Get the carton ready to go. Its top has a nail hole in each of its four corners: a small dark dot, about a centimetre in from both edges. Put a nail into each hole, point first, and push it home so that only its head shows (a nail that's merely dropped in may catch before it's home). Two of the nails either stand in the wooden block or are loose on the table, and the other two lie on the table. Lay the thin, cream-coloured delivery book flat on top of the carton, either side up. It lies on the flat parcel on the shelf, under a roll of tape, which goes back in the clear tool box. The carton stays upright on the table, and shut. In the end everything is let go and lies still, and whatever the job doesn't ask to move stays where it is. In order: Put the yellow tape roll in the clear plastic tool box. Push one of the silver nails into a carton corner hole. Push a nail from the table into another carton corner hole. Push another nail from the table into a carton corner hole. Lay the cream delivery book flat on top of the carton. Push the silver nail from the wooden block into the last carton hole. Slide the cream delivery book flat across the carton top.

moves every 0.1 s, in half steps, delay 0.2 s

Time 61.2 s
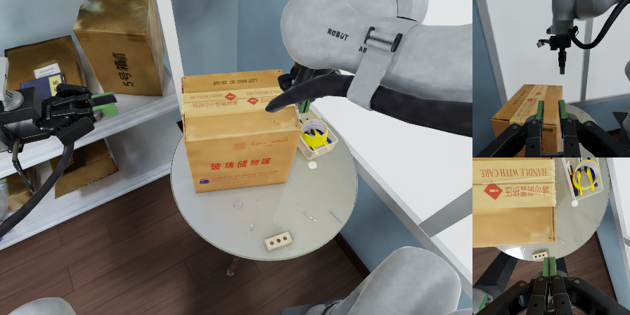C557 R539622361500600501599500515005e583542250 L446602346595500531531500405025e373603207

R499498494
R501498496
R501500496
R501500496
R501502496
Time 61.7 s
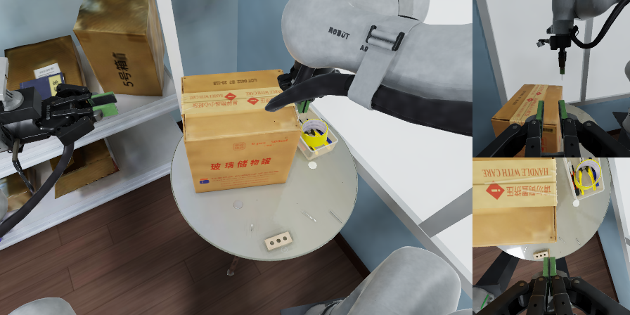C557 R539621361499600501599501514005e584542250 L446602346595500531531500405025e373603207

R501502496
R501504496
R501504496
R501502496
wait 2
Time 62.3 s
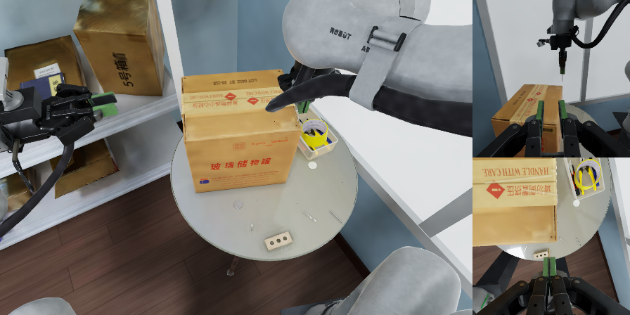C557 R539622361499600500599501515005e584543249 L446602346595500531531500405025e373603207

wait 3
R503508505
R504514508
R504516511
R503520515
R502520520
R501522521504500498496
